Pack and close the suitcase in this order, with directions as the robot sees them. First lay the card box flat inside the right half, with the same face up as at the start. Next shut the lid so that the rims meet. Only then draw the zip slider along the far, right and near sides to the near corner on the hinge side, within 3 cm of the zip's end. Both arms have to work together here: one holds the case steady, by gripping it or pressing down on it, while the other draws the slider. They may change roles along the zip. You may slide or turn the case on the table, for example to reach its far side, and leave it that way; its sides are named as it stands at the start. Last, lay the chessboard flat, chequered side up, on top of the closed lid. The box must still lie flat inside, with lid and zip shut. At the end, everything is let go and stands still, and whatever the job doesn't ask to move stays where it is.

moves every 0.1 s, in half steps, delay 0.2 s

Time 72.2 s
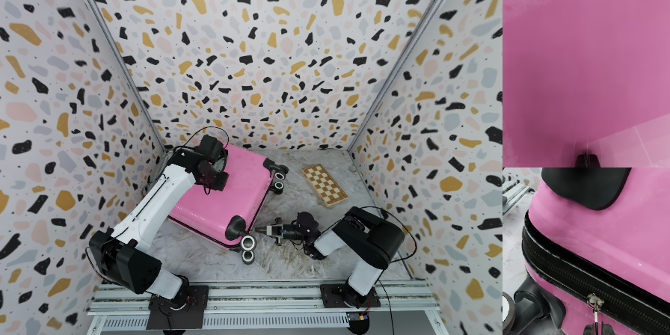C550 R505675317401514507502468595005 L469642350515591538594498467000

R474512434507480500495 L502528489488502505500
R476512438507484500495 L502528489488502505500
R479512444509488501495 L502528489488502505500
R481514457507500500495 L502528489488502505500
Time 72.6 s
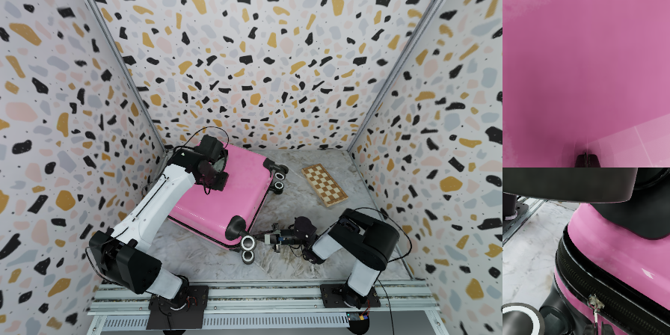C550 R502675309401511498494463593005 L469642350515591538594498467000

R484514463504510500495 L502528489488502505500
R485514466501520498495 L502528489488502505500
R484512468499526497495 L502528489488502505500
R485512470496528495495 L502528489488502505500
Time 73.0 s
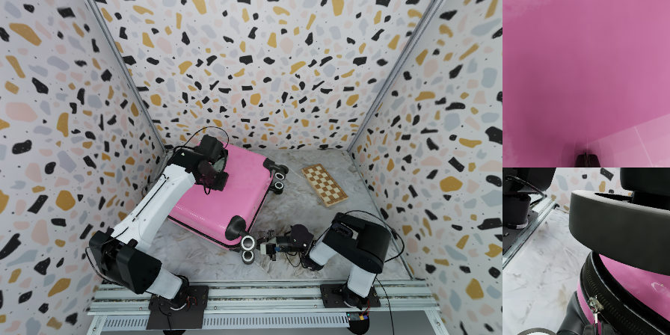C550 R497675302400509499496459591005 L469642350515591538594498467000

R487512474495530493495 L502528489488502505500
R489510475492530493495 L502528489488502505500
R491510476490532494495 L502528489488502505500
R490510478488532497495 L502528489488502505500
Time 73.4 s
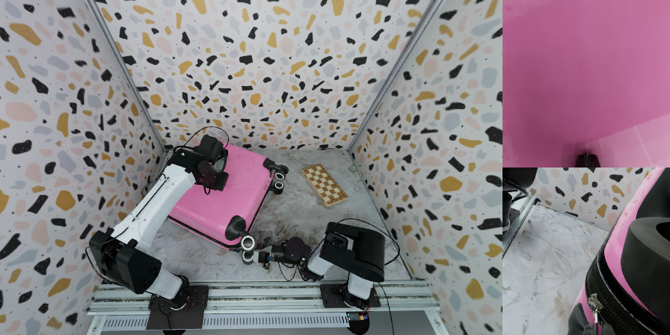C550 R493675299402509515510459591005 L469642350515591538594498467000

R486510476488532500495 L502528489488502505500
R482510476488532505495 L502528489488502505500
R477510475488532509495 L502528489488502505500
R476510477485532510495 L502528489488502505500
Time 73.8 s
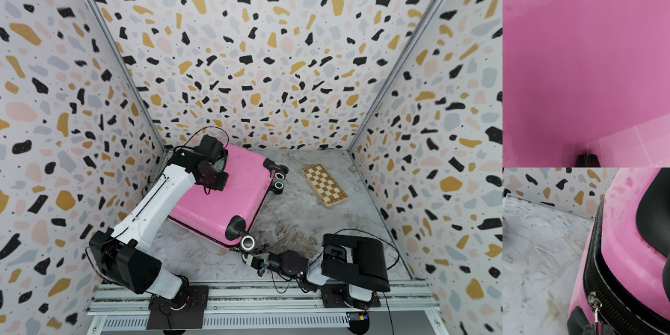C550 R491675298407510534528461588005 L469642350515591538594498467000

R474508478485534510495 L502528489488502505500
R470508480482536511495 L502528489488502505500
R466508483481538509495 L502528489488502505500
R464508486481536512495 L502528489488502505500
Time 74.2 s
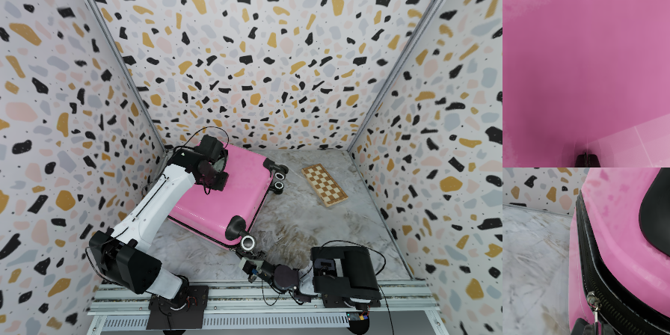C550 R487676296415507553548466581005 L469642350515591538594498467000

R464510490481536512495 L502528489488502505500
R465510496484532512495 L502528489488502505500
R464510498486530513495 L502528489488502505500
R467510501488526512495 L502528489488502505500
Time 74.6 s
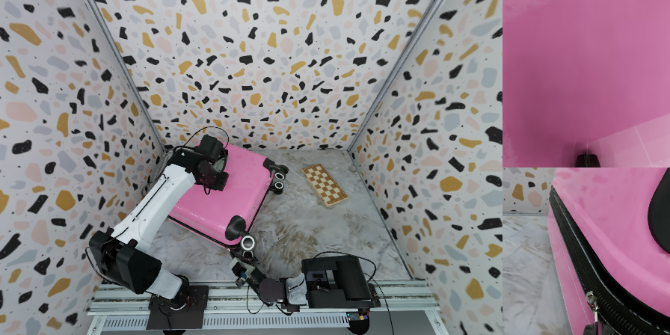C550 R482676296429506570566473570005 L469642350515591538594498467000

R467510501489524510495 L502528489488502505500
R463510504492520509495 L502528489488502505500
R458510508494520510495 L502528489488502505500
R448508514498516508495 L502528489488502505500
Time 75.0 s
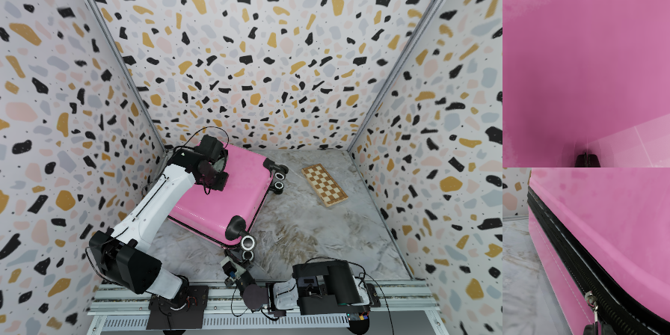C550 R476676298440505580577477559005 L469642350515591538594498467000

R439508518503514506495 L502528489488502505500
R431506522507506500495 L502528489488502505500
R430506524510500494495 L502528489488502505500
R447506520510494492495 L502528489488502505500
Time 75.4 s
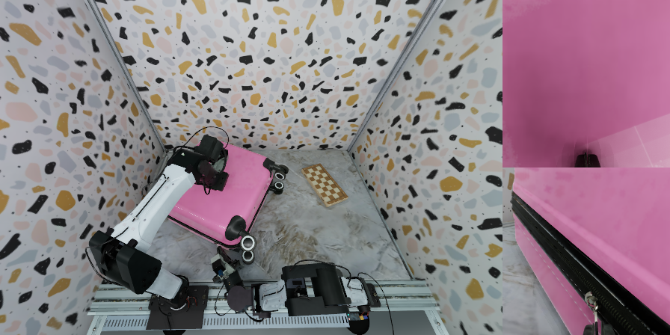C550 R469676300450502587585480549005 L469642350515591538594498467000

R453508517509494489495 L502528489488502505500
R456508516510492487495 L502528489488502505500
R454508515508492486495 L502528489488502505500
R460508514508492486495 L502528489488502505500
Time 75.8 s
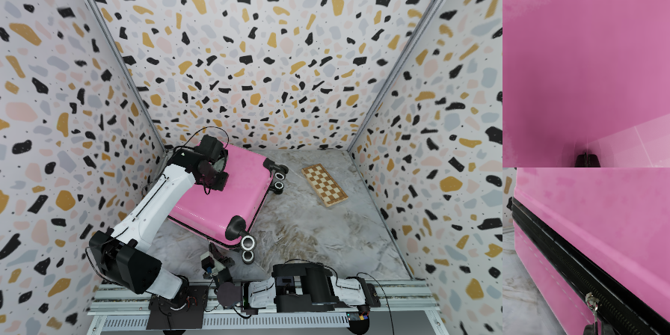C550 R462676303453499588586477546005 L469642350515591538594498467000

R463508511506492485495 L502528489488502505500
R466508510505494487495 L502528489488502505500
R468510511505494487495 L502528489488502505500
R468510511505494487495 L502528489488502505500
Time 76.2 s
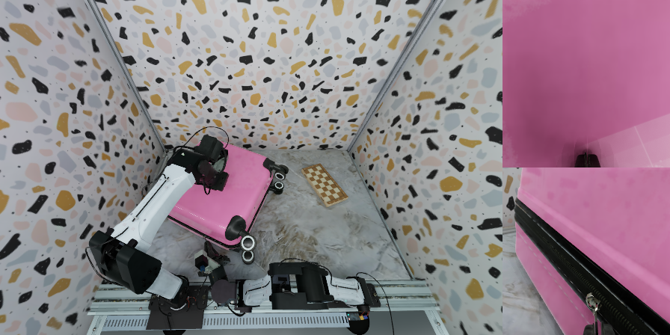C550 R458675305453499588585473545005 L469642350515591538594498467000

R473510510505494487495 L502528489488502505500
R480510507504494489495 L502528489488502505500
R484510507503494490495 L502528489488502505500
R490512506503494490495 L502528489488502505500
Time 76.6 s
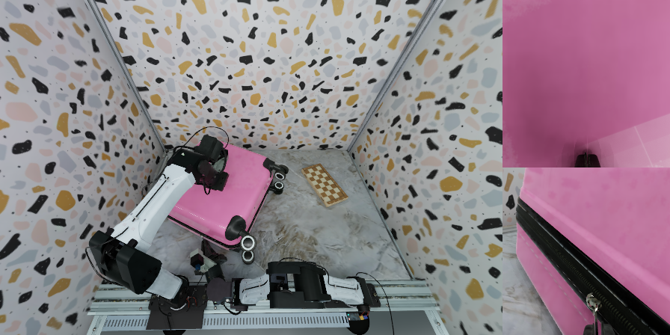C550 R455675306454499589585471544005 L469642350515591538594498467000

R492512507503496490495 L502528489488502505500
R492512507503496490495 L502528489488502505500
R493512505503496490495 L502528489488502505500
R493512505503496490495 L502528489488502505500
R493512505503496490495 L502528489488502505500
R493512505502496492495 L502528489488502505500
R494512503502496492495 L502528489488502505500
R495512501501498494495 L502528489488502505500
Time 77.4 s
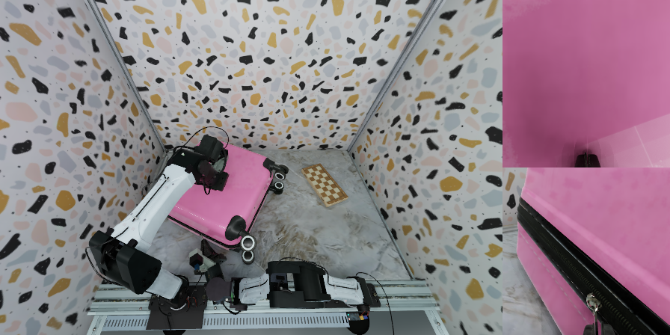C550 R455675306453499588584469544005 L469642350515591538594498467000

R496512500 L502528489488502505500
R498512499 L502528489488502505500
R500512500 L502528489488502505500
R502510501 L502528489488502505500
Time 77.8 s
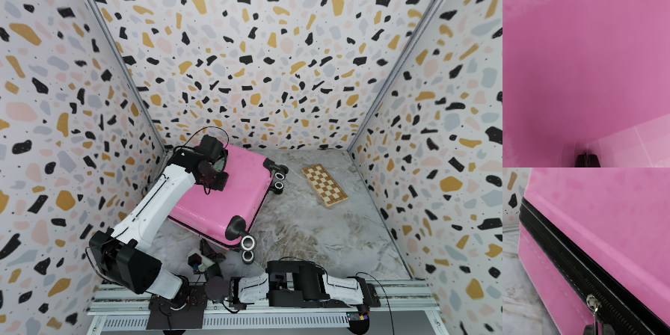C550 R454675306453499588584468544005 L469642350515591538594498467000

R503510499 L502528489488502505500
R503510499 L502528489488502505500
R503510499 L502528489488502505500
R502510501 L502528489488502505500
R503510499 L502528489488502505500
R503510499 L502528489488502505500
R503510499 L502528489488502505500
R502510501 L502528489488502505500
R502504501 L502528489488502505500
R500498500500500500495 L502528489488502505500
R500500500500500500521 L502528489488502505500
R500500500500500500521 L502528489488502505500
R503498502499502502516 L502528489488502505500
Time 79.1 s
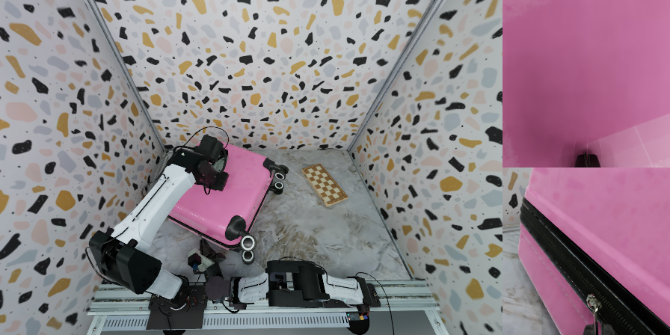C550 R453676306452499588583467545007 L469642350515591538594498467000

R512464507499510518500 L502528489488502505500
R515436511497514529500 L502528489488502505500
R515432511498514531500 L502528489488502505500
R520434493499512530500 L502510489488502505500
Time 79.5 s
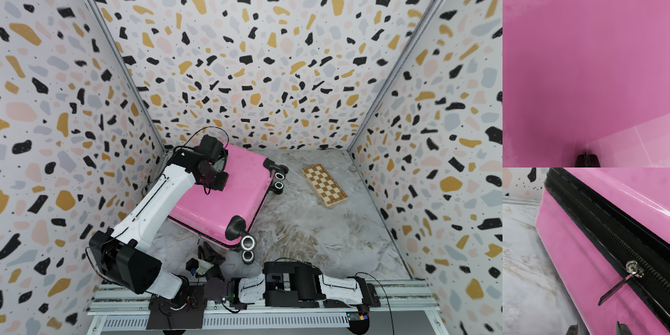C550 R452684305447505585575455549024 L469642350515591538594498467000

R527438474498510527500 L502490489488502505500
R533446455495504520500 L492472490488504505500
R538460443492498514500 L484452491491506504500
R536460454483496513491 L454454496497510501500
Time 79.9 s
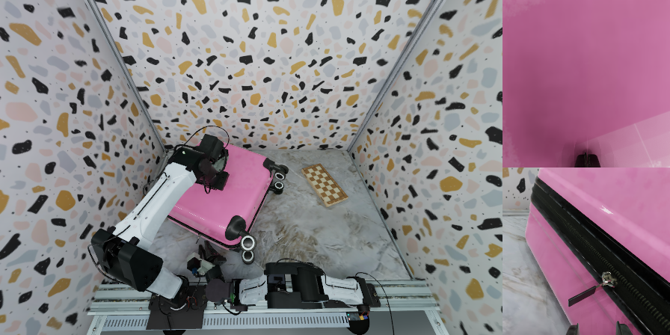C550 R454679303450502587579460546024 L469642350514593535594498467000

R532456470479496513491 L432456502504514498500
R525458480476498514495 L421470505506518497500
R523462488473502514493 L423470506512524495500
R522474490473504514493 L430468505517528494500
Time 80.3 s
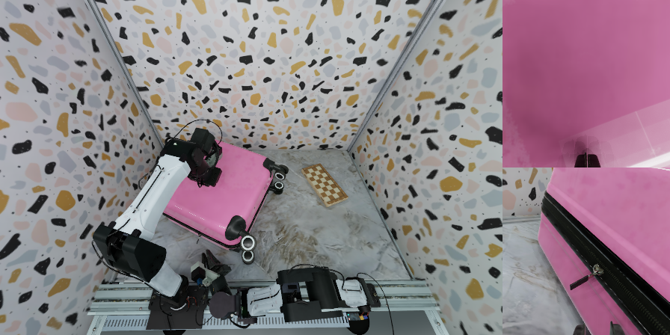C550 R459673295447505585579467552016 L460640351513595529594497466000

R523480488473506514500 L428464504520530493500
R519490491481506509500 L456458504520526493500
R524486495482510511500 L458454508525528494500
R528478500481514512500 L453454509526530495500
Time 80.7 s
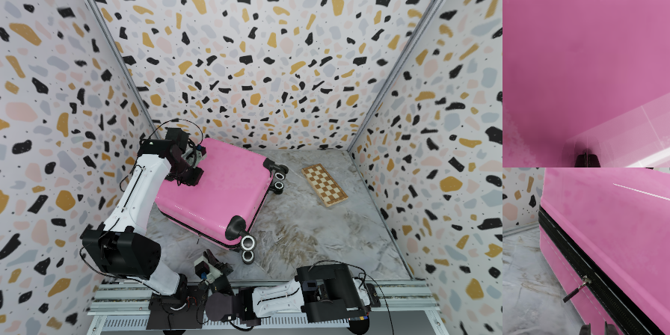C550 R461666294447511584582480554009 L445642352517595528592495461000

R531464502480518518500 L437452512529530494500
R522460501484516519500 L452454511528524496500
R519460507487518518490 L455454513530526497500
R520466514489518515490 L453454517533528496500
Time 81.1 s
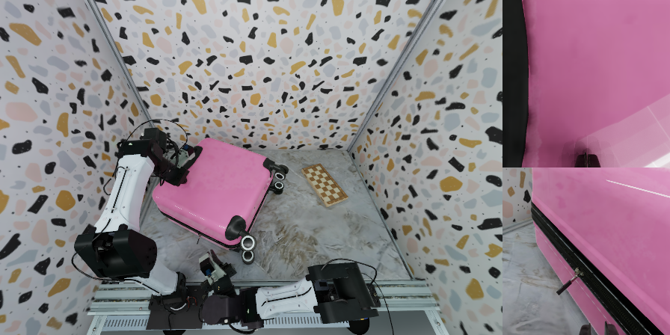C550 R465665293450516585585488552009 L434641352522593531588495454000

R522466518490520513500 L436452518535528495500
R519466516493516512500 L451456520532522498500
R512470519496512511500 L455462522532526498500
R505480526499510509500 L452470523530530497500
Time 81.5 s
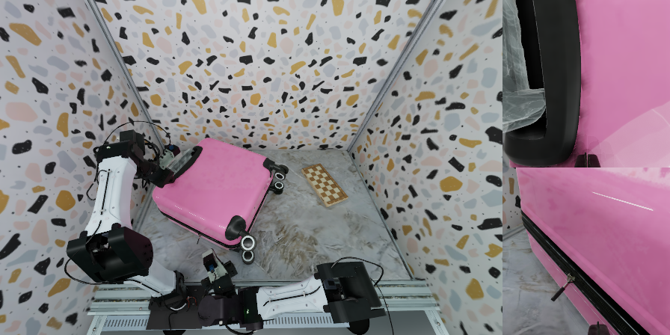C550 R466662294454519587588496547000 L423639352526589536585497447000

R500484532500510507500 L433472523532530498500
R499484530500508507500 L449470519528524500500
R496484519500506507500 L463486511523528497500
R495486509500504507500 L468500507520530493500
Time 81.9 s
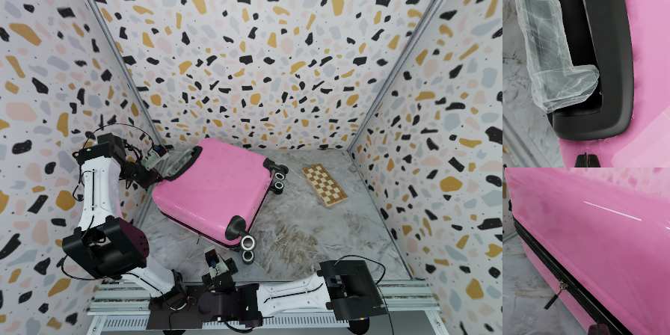C550 R467660296457519588589498545000 L411640353531586541581500441000

R494486506500504507500 L459510506517532491500
R494486506501504505500 L466506506513524494500
R494486506501504505500 L488504505511524493500
R497490505 L506500501508522493500
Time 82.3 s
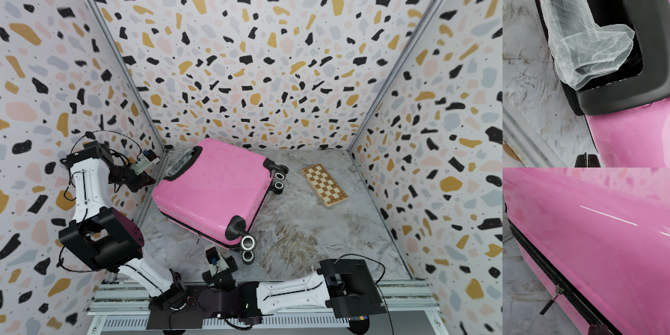C550 R467660297457519588590499544000 L402645353537583541574499433000

R500496507 L509502501507520492500
R503502506 L504506500507516492500
R502502504 L503502499506512494500
R502504501 L507498500506510494500
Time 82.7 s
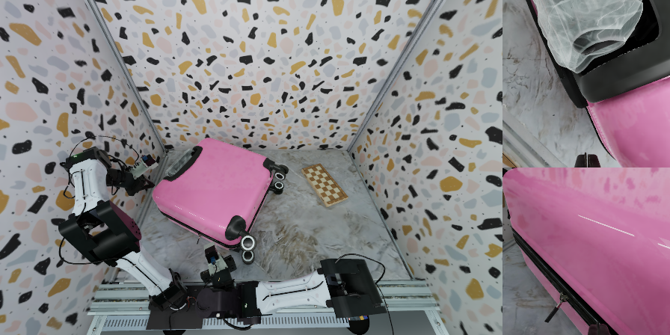C550 R467658298457518589590501543000 L400650353543583536568497427000

R500504500 L512500500504508493500
R498506499 L513502501504506493500
R498506499 L512502503504504493500
R498504499 L509502505506504494500
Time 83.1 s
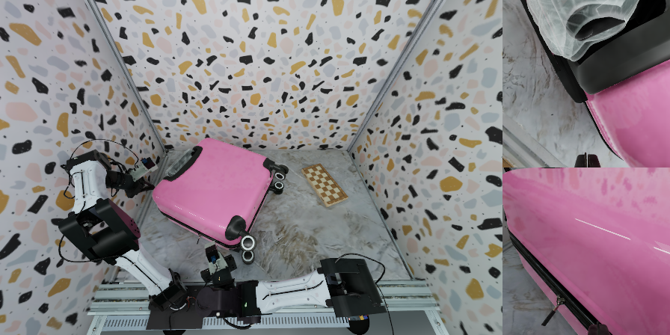C550 R467658298458517589591501542000 L400653352545583535565496424000

L507496508507502495500
L506490510507502495500
L506486510509502496500
L506482510509502496500
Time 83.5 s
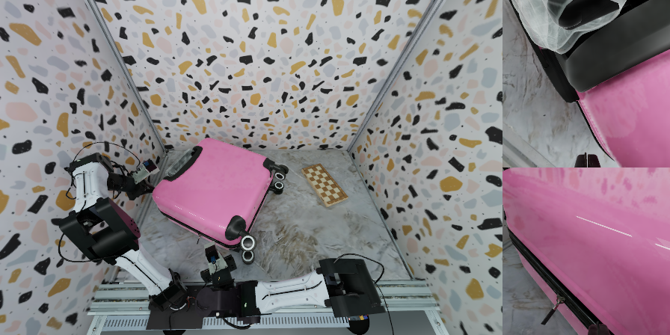C550 R467658298458517589591501542000 L400656351546583533565494424000

L506482510509502496500
L507482508507502495500
L507482508506502497500
L503484506
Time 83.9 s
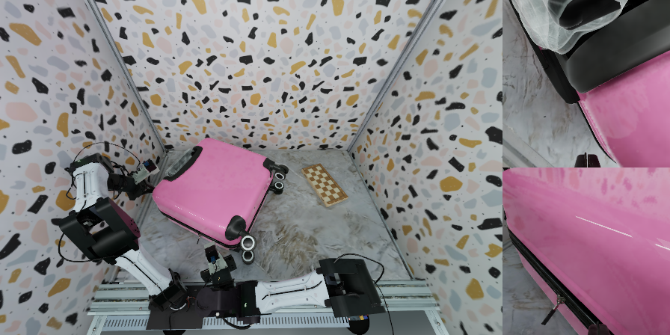C550 R467658298458517589591501542000 L400656351547582533564495424000

L501488505
L502492501
hold
hold
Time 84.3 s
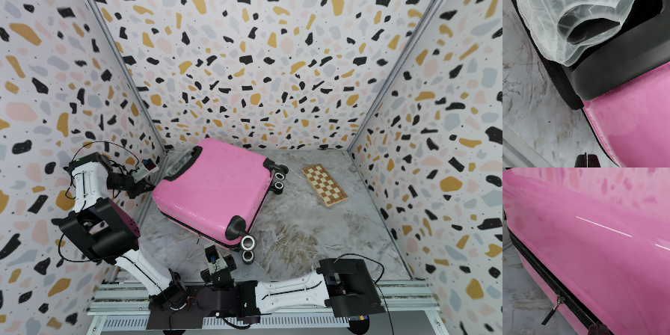C550 R467658298458517589591501542000 L401654352548580536564496423000

hold
hold
hold
R503500511495500497500 L505502503
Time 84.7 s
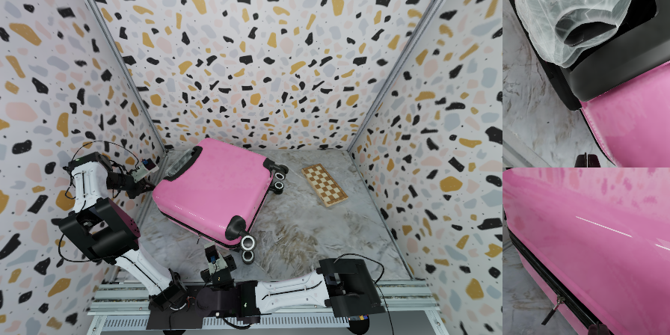C550 R467658298458517589591501542000 L401654352548580535564496423000

R504500521490500497500 L510502503
R505500531485502494500 L513502505500502500500
R507498536482502494500 L516502505
R514496524486502496500 L518502501
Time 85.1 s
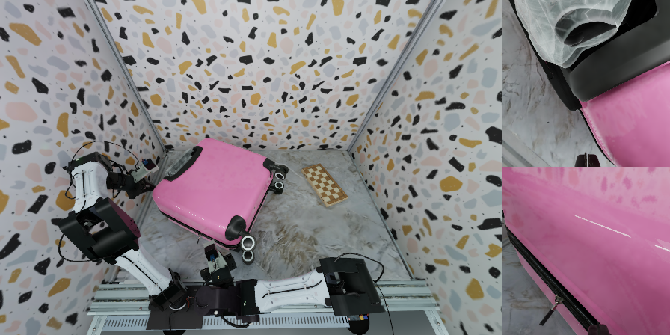C550 R467659300459519589591499542000 L401654352548580535564496423000

R522498510489498498500 L518502497501500498500
R540496503493498500500 L523502484506500494500
R559490502495498504500 L531496474511498490500
R578488509497502505500 L544488463518500485500
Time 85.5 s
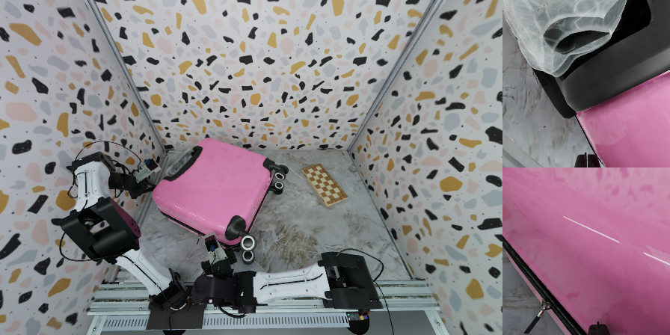C550 R468660303461525589591498540000 L403655352550580534562494422000

R587486514498504508500 L560480452519504479500
R595486523499510506500 L573480446518508473500
R600488531501514505500 L581480448517512471500
R602488539501516505500 L585482450515512474500
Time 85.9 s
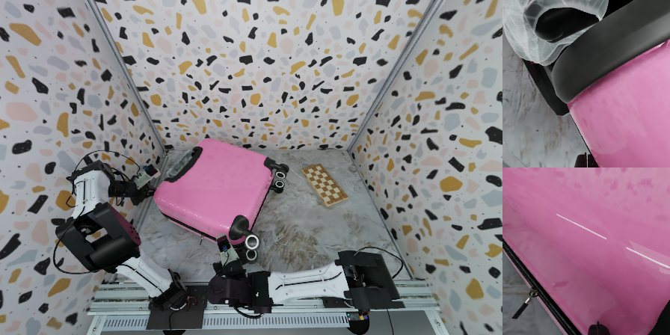C550 R477660302459528587590499543000 L405657348552575540564498423000

R606488545501518505500 L587480451511512477500
R605488550503518506500 L589480450508512482500
R603488553503518506500 L590480453505512487500
R602490555503518506500 L592482454502512489500
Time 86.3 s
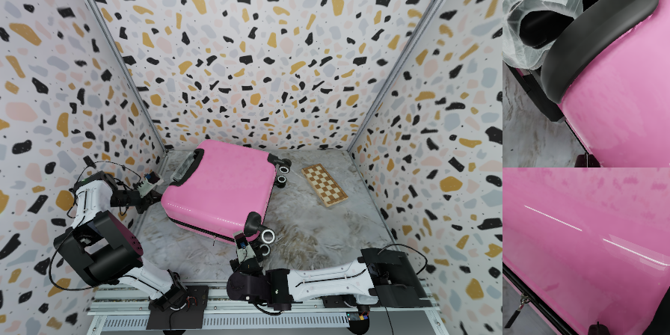C550 R490660305460528587591499541000 L413657342559568543561498420000

R601490557504518505500 L592484457502512489500
R597490556503516502500 L591486458499510490500
R592492556503514502500 L589488459499508490500
R588492556502512504500 L588488464497508489500
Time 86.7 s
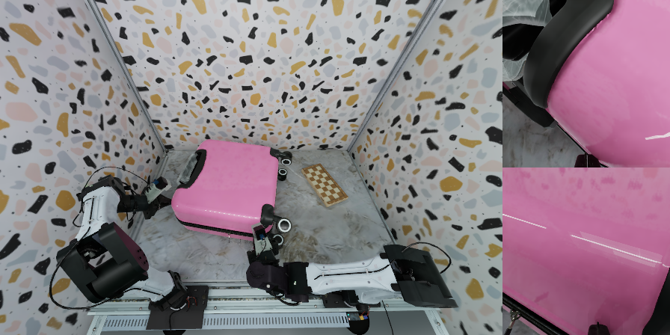C550 R504659311465528590593500536000 L423656336562567541556500417000

R584494554502512504500 L586490464497506489500
R579494555502510504500 L585492469496508491500
R574494555502508504500 L584494471496510491500
R572494556501506503500 L582494474496516491500
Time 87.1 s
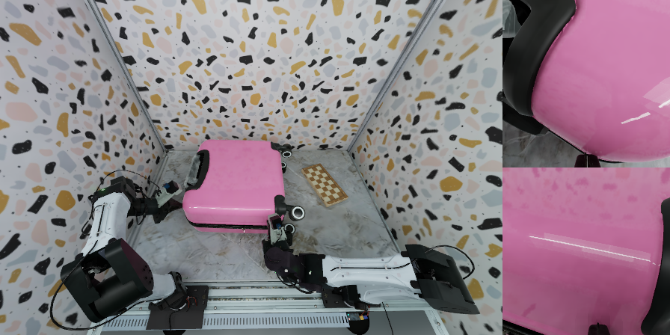C550 R517659319472527592596500529000 L434655332564566538551500414000

R567494555501504503500 L580496477496520491500
R542496536 L558496483498514492500
R536496533502502504500 L556496484498516492500
R531498530 L550494485499514495500
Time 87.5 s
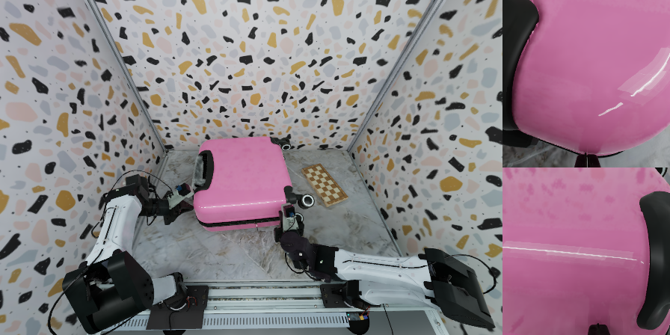C550 R529658329478528593597500523000 L445655330568566531543498410000

R536498533501502505500 L555494486499518495500
R526498522 L545494487499512495500
R518498517502500504500 L537494489499508495500
R514498515 L533494491499504495500
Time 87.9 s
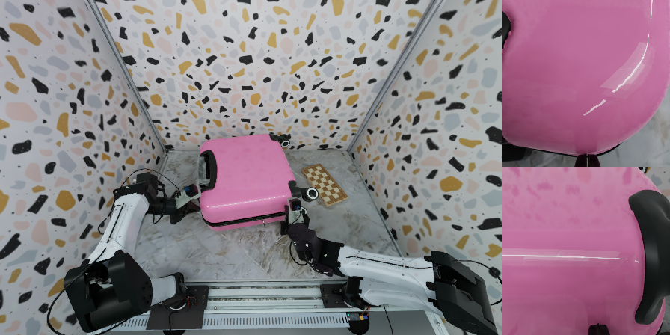C550 R534658334481528594598500520000 L451655329571566524535498406000

R518496517501500505500 L535494492500504496500
R516498516 L532494493501502494500
R514496513501500505500 L529494494
R511496509 L525494494
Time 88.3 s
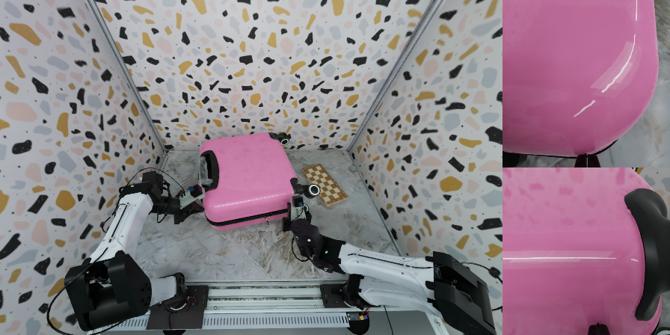C550 R537658337483528595598499518000 L454655328572566521532496405000

R513496510 L525494494
R512496512503500506500 L526494495
R511496509503500506500 L525494494
R507496504504500505500 L519494495
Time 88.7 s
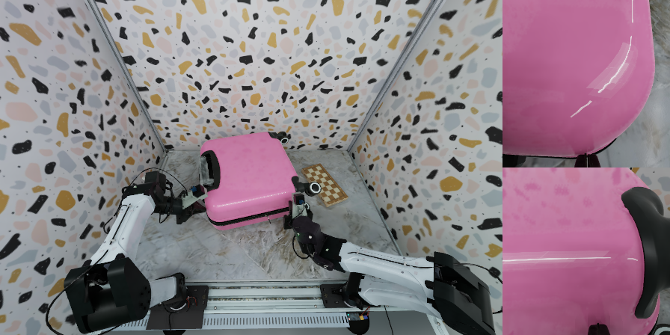C550 R538658339484528595599500517000 L456655328572566521532495405000

R503496502504498505500 L515494495
R502496501504498505500 L515494495
R502496501503498506500 L515494495
R502496501503498506500 L515494495
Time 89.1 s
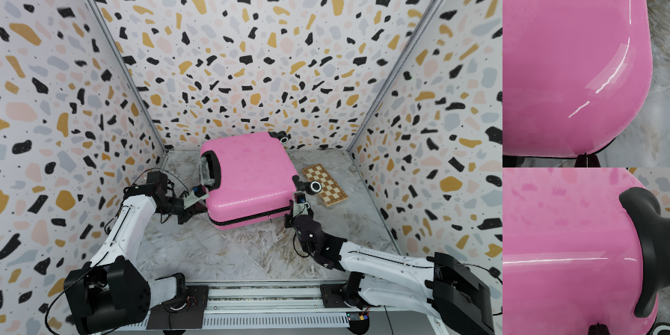C550 R539658340485528595599499516000 L457655328572566521532495405000

L514494496
L510496499
L507496500
L505496499
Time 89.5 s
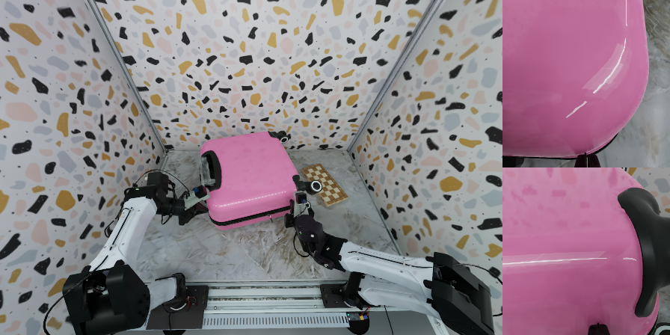C550 R540658340484527595599501516000 L458654327572566522532496406000

L504496500
L504496500
R503504499 L503498499
R503506499
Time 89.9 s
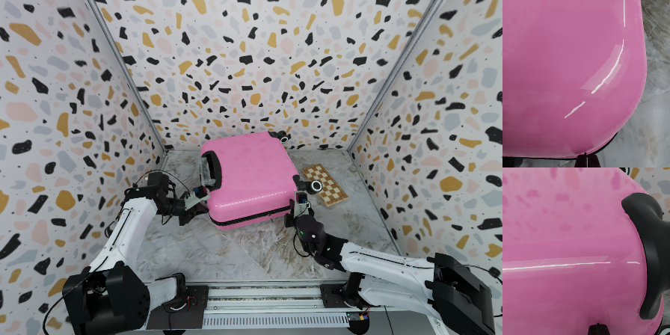C550 R539657340482526595598503517000 L459654327572565522532496405000

R503506499
R503506499 L497498505
R503504499 L497500505
L497500505
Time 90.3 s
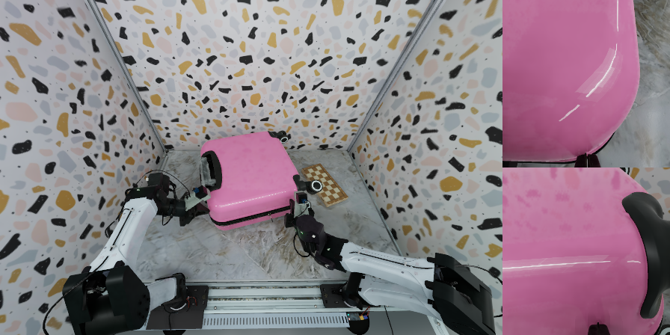C550 R539657340482526595598503517000 L459654326574564521532494405000

L497500505
R507502483 L482498499
R513500466 L467498493
R506474455501498491500 L463478483504496509514
R491450453501496487500 L462462473501490519506
R468426475495494481500 L491444453504486533506
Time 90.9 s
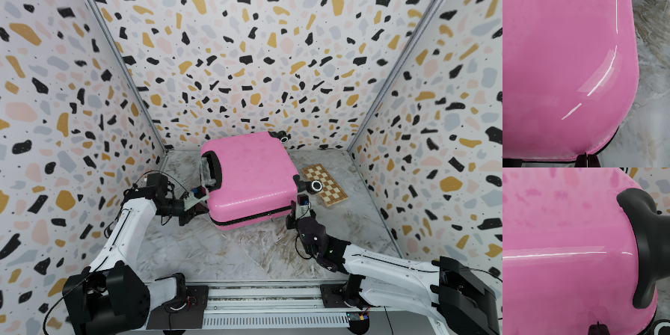C550 R540657337482526595598502518000 L458653327575562523532496405001

R450406494491492476500 L510436436506480541500
R443414515483492474500 L523458432505476542507
R441442521476490470500 L521480445504470537505
R455480518473490470500 L500506472498466531500
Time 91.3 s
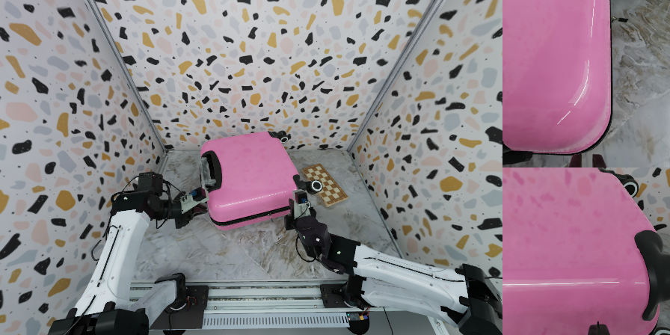C550 R534643334479527594597498523000 L461642320569565530532511406007

R456494523468486472500 L499520495502460524500
R454492531464486474500 L502524508507458520500
R462492526472488481500 L497522517507462516500
R456498528468486484500 L504512533513456510508
